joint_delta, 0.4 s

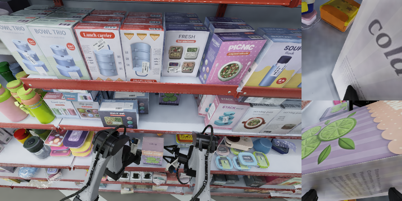R joints -9 157 42 86 -77 -103, 335 -117 122, 35 93 -11, 28 1 96, 88. L joints -25 137 27 80 14 -13, 334 29 127, 65 -58 -49, -48 -82 32, 0. Camera -62 -31 1005, 70 2 -72, 4 -100 2

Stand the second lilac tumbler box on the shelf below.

R521528515519443500501 L481534521561554498501
